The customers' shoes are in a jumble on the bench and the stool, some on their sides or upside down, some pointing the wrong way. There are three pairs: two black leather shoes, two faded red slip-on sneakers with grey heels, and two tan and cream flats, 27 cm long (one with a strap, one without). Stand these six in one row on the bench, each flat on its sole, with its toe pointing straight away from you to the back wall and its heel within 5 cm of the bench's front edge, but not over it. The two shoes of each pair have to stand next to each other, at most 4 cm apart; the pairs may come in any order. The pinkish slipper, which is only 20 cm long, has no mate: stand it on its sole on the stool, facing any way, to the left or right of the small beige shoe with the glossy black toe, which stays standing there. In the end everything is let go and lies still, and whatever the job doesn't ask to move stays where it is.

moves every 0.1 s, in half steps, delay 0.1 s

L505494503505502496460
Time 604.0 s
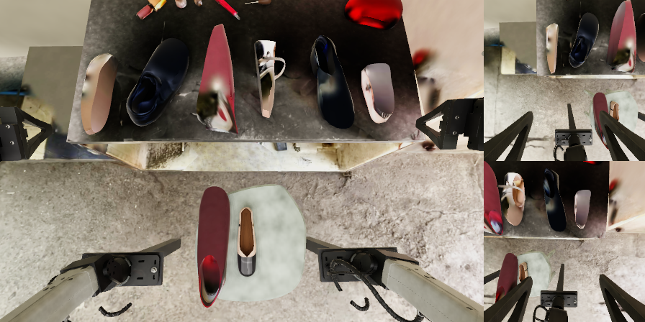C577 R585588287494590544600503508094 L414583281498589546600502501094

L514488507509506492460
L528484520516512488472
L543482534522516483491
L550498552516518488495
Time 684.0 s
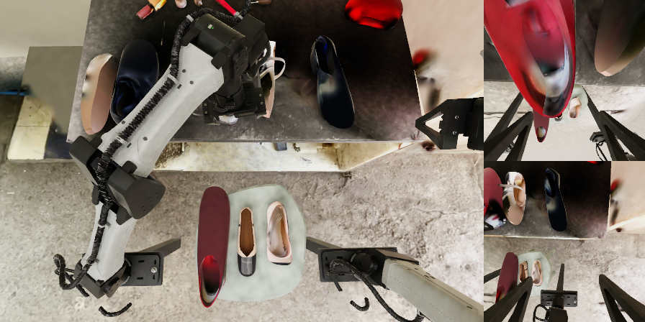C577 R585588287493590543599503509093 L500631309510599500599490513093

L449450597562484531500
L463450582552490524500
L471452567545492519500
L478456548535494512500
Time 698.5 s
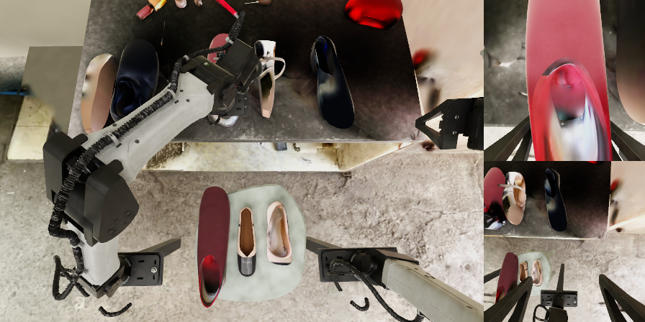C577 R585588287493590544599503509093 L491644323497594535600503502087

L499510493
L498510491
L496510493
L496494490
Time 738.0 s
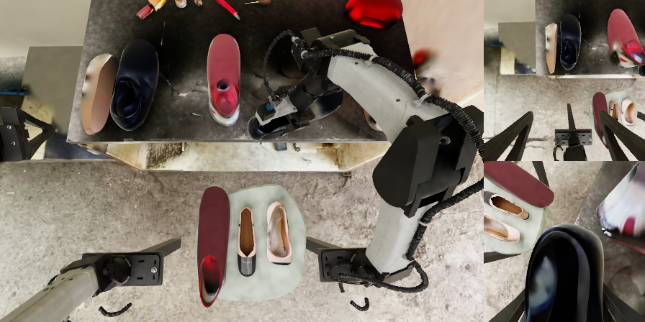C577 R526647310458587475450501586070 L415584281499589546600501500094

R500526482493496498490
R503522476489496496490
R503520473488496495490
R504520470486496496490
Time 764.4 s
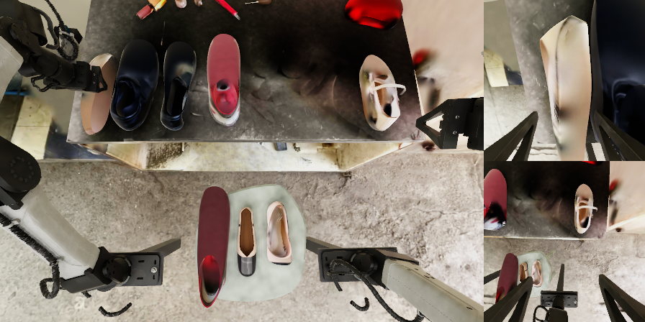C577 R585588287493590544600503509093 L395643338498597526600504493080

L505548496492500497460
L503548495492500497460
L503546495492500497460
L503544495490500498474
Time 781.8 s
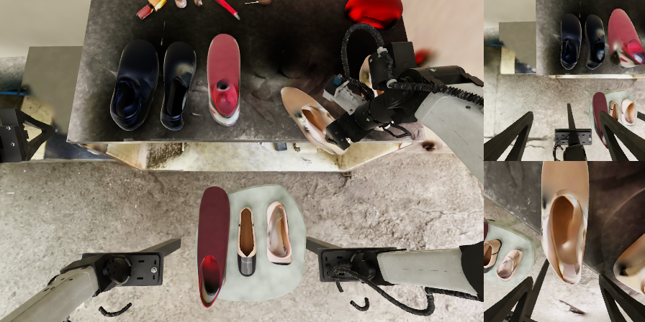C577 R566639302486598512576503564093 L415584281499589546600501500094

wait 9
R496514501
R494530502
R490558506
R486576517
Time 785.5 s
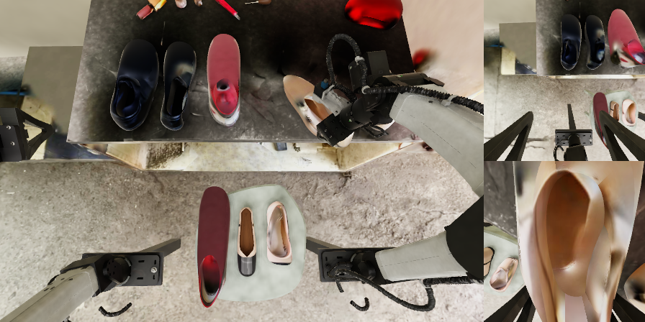C577 R563649306487599511578503563076 L415584281498589546600502500094

R506452489
R506450495
R506450500
R504450502507500499490
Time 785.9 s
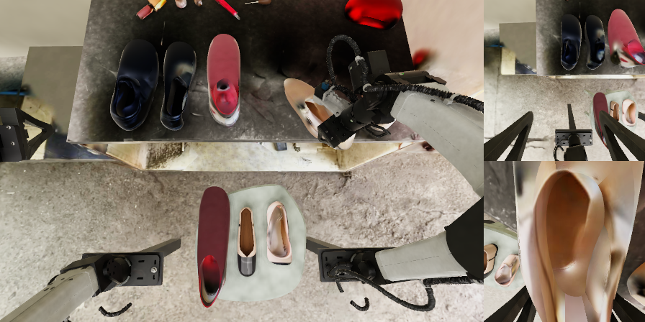C577 R564648304488599507578505562076 L415584281498589546600502500094

R503454503507500499490
R503466503506498500490
R503484500
hold
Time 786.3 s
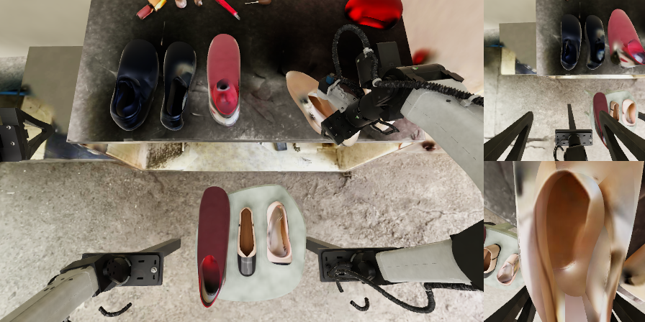C577 R564642305487599511578503563076 L415584281498589546600502500094

R500506497
R500506500
R500506503
R500506503
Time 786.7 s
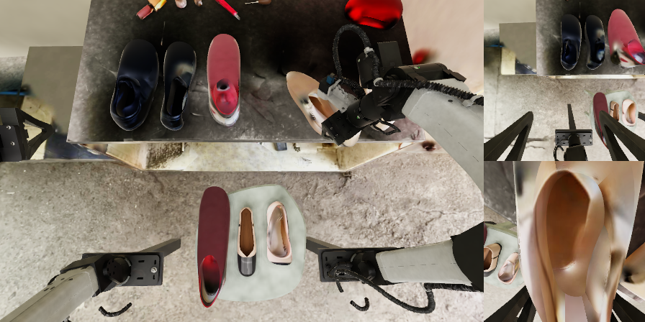C577 R564642304488599510578503563076 L415584281498589546600502500094

R500506503
R500504503
R500504503
R500504503
R500504503
R500504503
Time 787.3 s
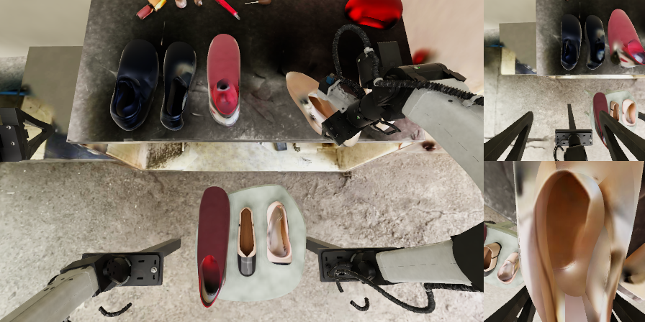C577 R564642304488599510577503563076 L415584281498589546600502500094

R500504503
R498504501
R500504500
R500504500
R500504500
R506504500500506494490
R514504501499512490490
R529502509506528482490
R541500517512544477490
R552494539525554473490
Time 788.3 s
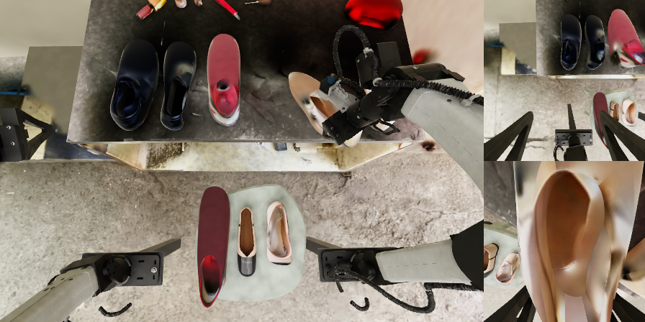C577 R566642305492599511580500559076 L415584281498589546600502500094

R558488558536560471490
R553486570543556479490
R547484573545550485490
R540492571527540501490
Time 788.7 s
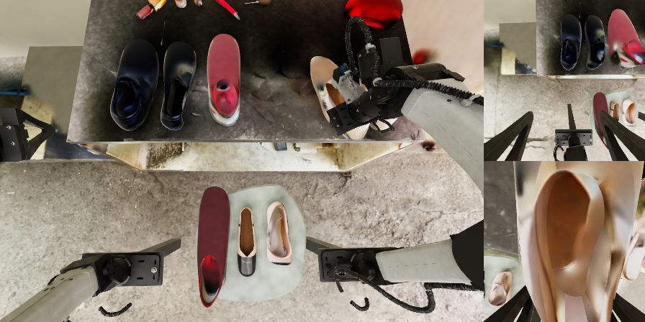C577 R572641312507597523591484539076 L415584281498589546600502500094

R538502565510534512490
R537514561490528525490
R526522552475524535490
R509538526472516532490
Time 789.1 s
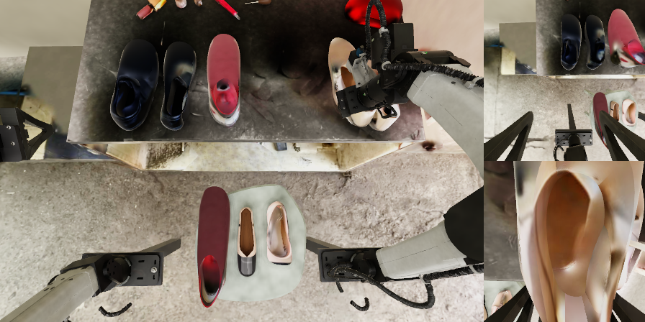C577 R579642324507596526596486524076 L415584281498589546600502500094

R498554501475510527490
R486556478480506517490
R483546478488504513490
R483528486494504508490
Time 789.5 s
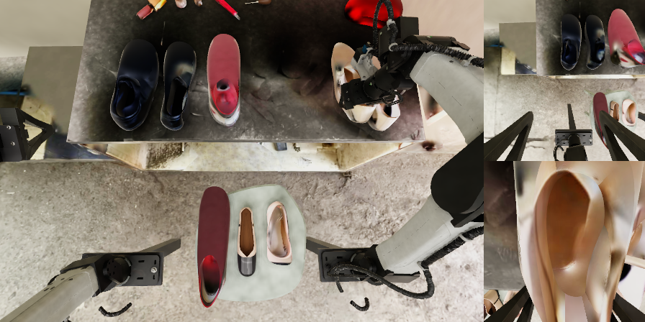C577 R582649327499599517598498519076 L415584281498589546600502500094

R487520488495504507490
R487518491497504505490
R489518491497504505490
R488518489497504505490
R489518491497504505490
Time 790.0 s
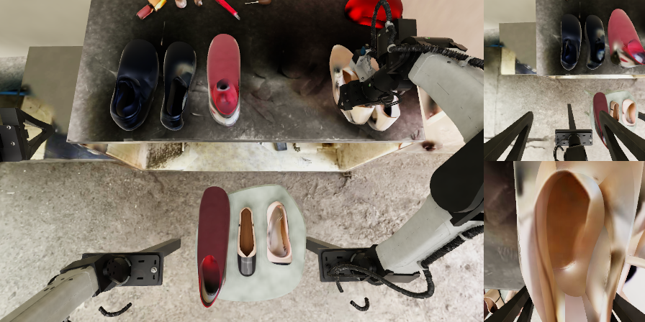C577 R581650327498599515598499519076 L415584281498589546600502500094

R491516492
R493508498
R496504501
R497500503
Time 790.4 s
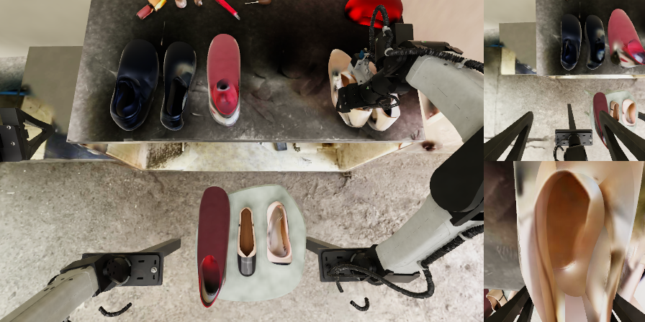C577 R580651325496599514598501518076 L415584281498589546600502500094

hold
hold
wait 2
R497518500
R496536498503500500490
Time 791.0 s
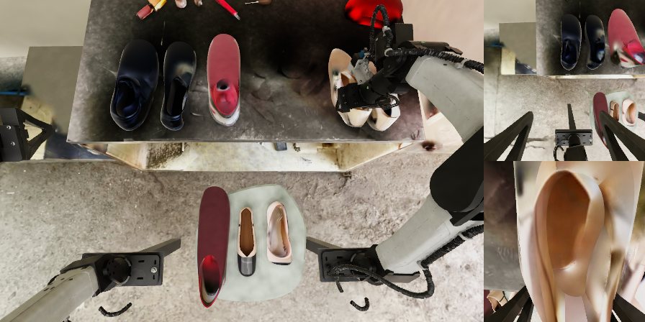C577 R580652326496599515599502517076 L415584281498589546600502500094

R496546498
R496544501
R498524510
R498516507
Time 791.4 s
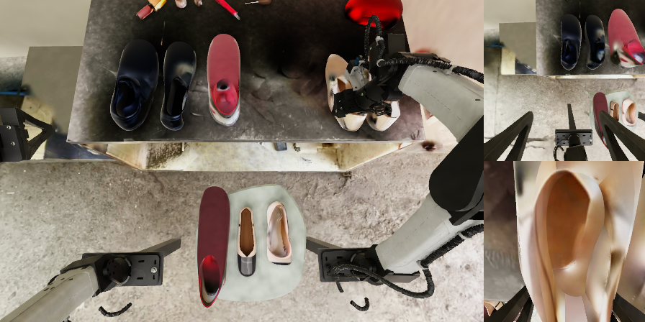C577 R580657325496599515598502517076 L415584281498589546600502500094

R500510500
R499510498
R499510498
R499510498498500501519
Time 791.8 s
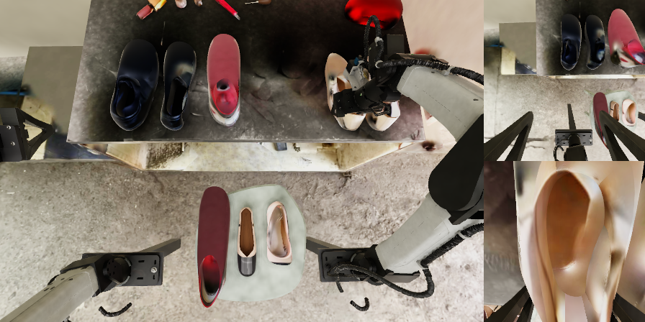C577 R580658326495599516598502517076 L415584281498589546600502500094

R499508498498500501519
R499508498498500501516
R499506493
R501502492
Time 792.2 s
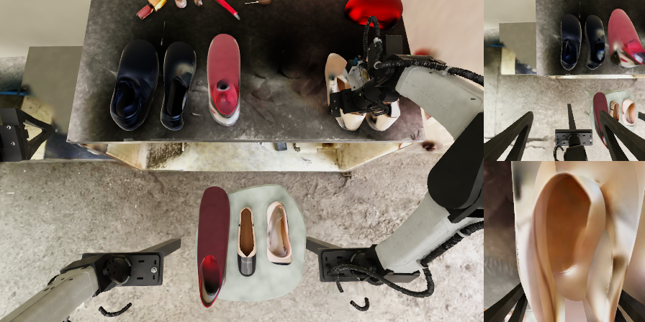C577 R580659326495598517598502517093 L415584281498589546600502500094

R500500494
R500482494
R502468493
R502438490
R502410490
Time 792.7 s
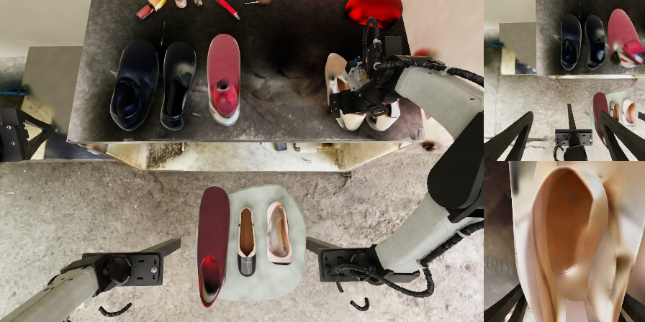C577 R579659326495599516598502517093 L415584281498589546600502500094

R498386486497500497500
R496372480496498495500
R478372447485498489500
R464380415471498482500
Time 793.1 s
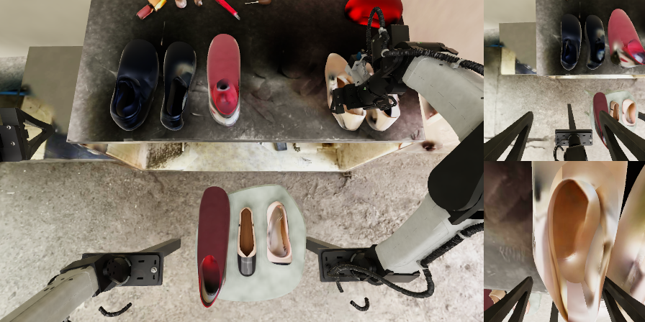C577 R578651325495599512598503518093 L415584281498589546600502500094

R446398383462500475500
R441410361458504470500
R440422345464508465500
R443426343472512461500
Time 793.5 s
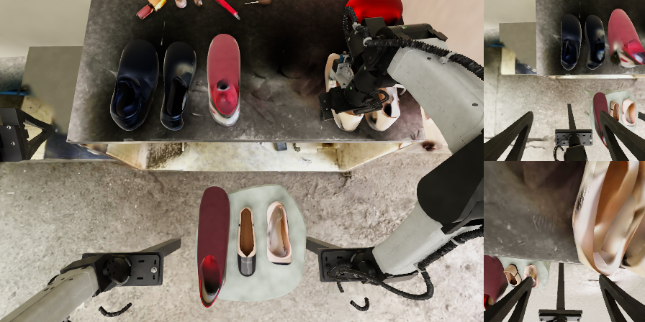C577 R565641312501600495598500521093 L415584281498589546600502500094

R445438339482514460500
R445450339486514459500
R446462343494514460500
R446468351503514461500
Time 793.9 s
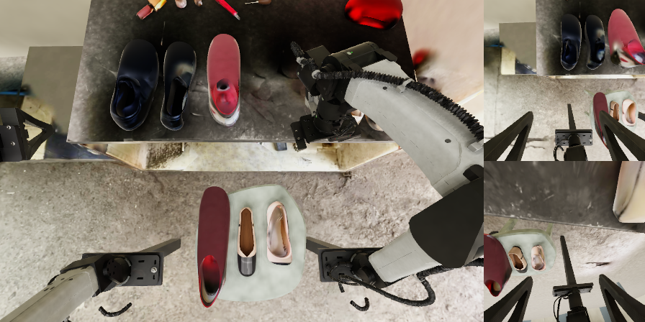C577 R549637289515598485597488522093 L415584281498589546600502500094

R447472356511512464500
R446474361519512467500
R447478369523512472500
R447480374529512475500
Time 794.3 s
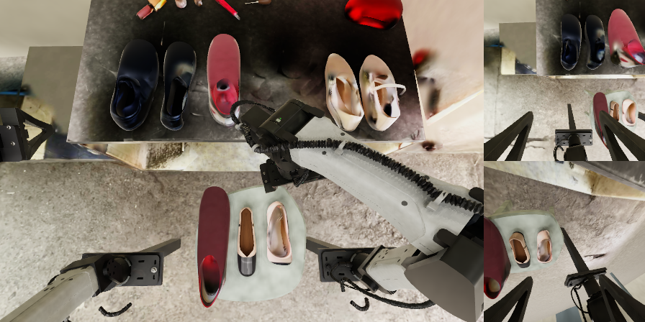C577 R532639265528595487594475523093 L415584281498589546600502500094

R446486380534512481500
R445490384538512486500
R443500391540514492500
R436508399541514496500
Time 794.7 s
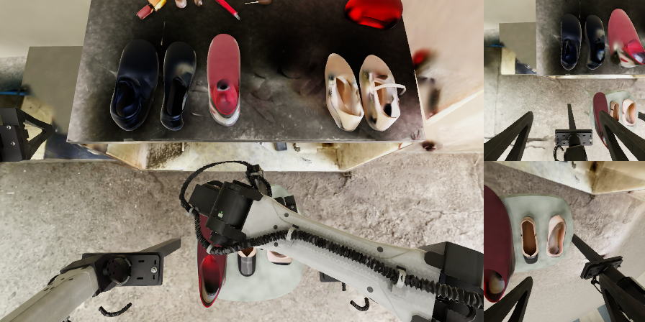C577 R518640242533594500592467522093 L415584281498589546600502500094

R426516408544514505500
R413516414546512513500
R407516420547512523500
R404516422545510527500
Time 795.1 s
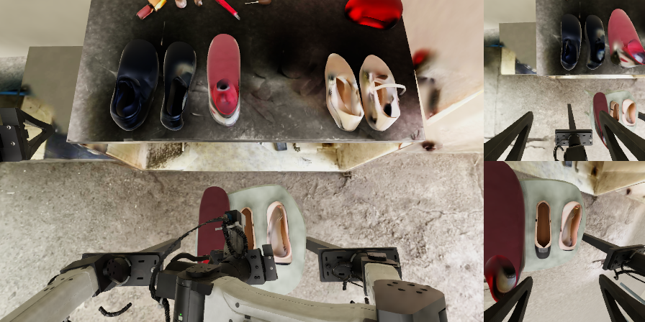C577 R506646222532594515593466517093 L415584281498589546600502500094

R404520429543510534500
R404524432538510541500
R413526448531510545500
R417526459523510548500
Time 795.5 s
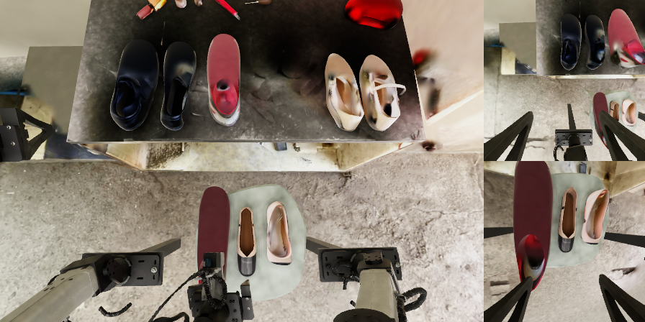C577 R492653205517594528597479512093 L415584281498589546600502500094

R430530484515508542500
R443538502513506536500
R469540519513504521500
R484536527513502509500
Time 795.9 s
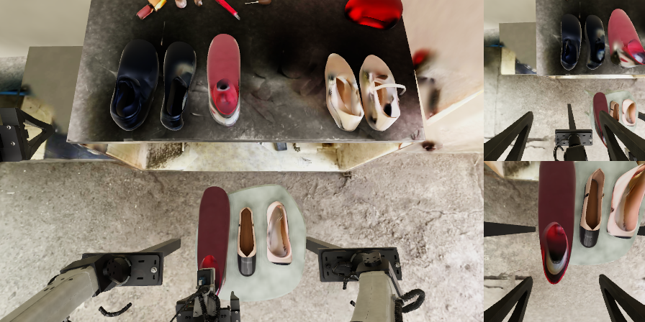C577 R482660198500595530600497508093 L415584281498589546600502500094

R490518528514502507500
R492504528514502504500
R498496528514502501500
R498494528514500501500
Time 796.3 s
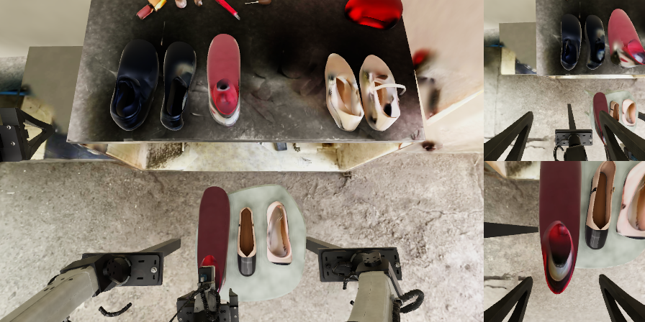C577 R481664198497595530600501508093 L415584281498589546600502500094

R501492528514500501500
R501492528516500500500
R503494524513500500500
R504494517509500498500
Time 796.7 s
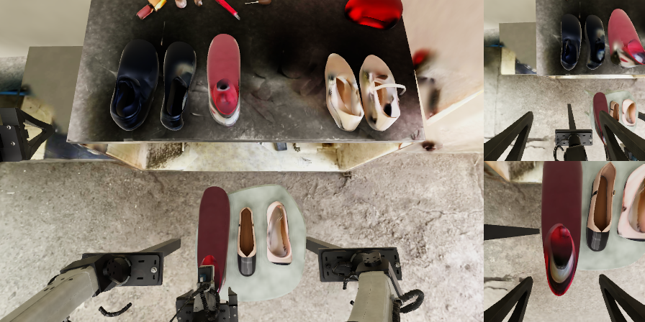C577 R480664199496594532600502508093 L415584281498589546600502500094

R506496513506500498500
R508498509
R508498506
R508500503
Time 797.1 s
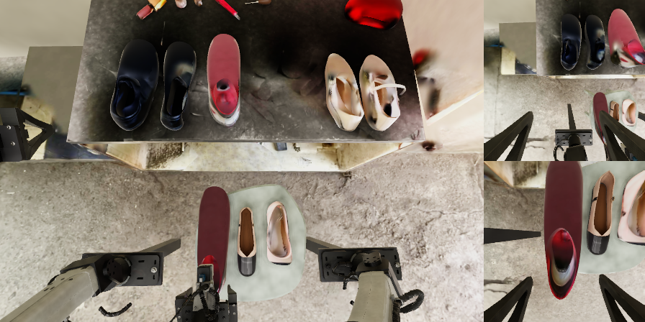C577 R480663201495593535600503508093 L415584281498589546600502500094

R508500503
R507500502
R506500500
hold
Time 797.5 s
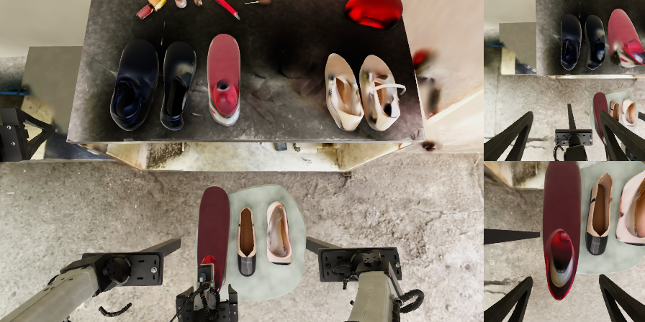C577 R480663201496593536600501508093 L415584281498589546600502500094

hold
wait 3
R497514503
R494530505
R487558509
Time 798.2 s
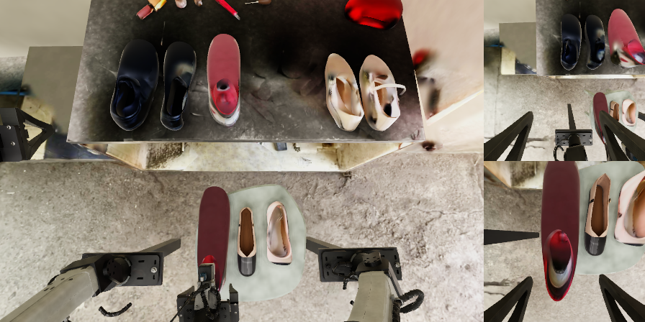C577 R481664202497593536600500508093 L415584281498589546600502500094

R477582510
R473568505
R470558502497496508500
R472552498495496510500
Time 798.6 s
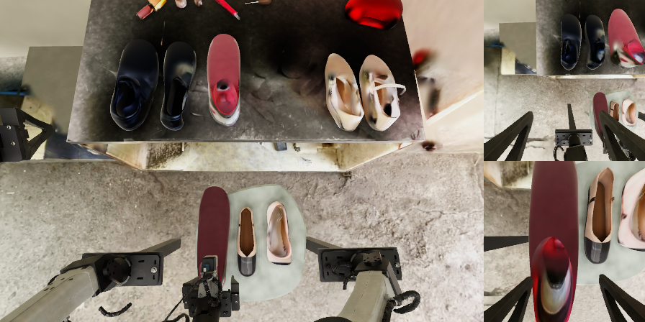C577 R482673205501593538600497505093 L415584281498589546600502500094

R479560500495496507500
R482556500495496507500
R483536499497496505500
R482520494495494507500
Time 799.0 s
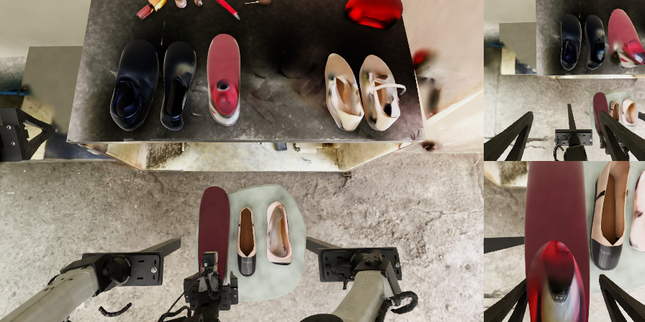C577 R481680206500593538600498505094 L415584281498589546600502500094

R483512493497494505500
R483510493497494505500
R483508493497496505500
R483508493497496505500
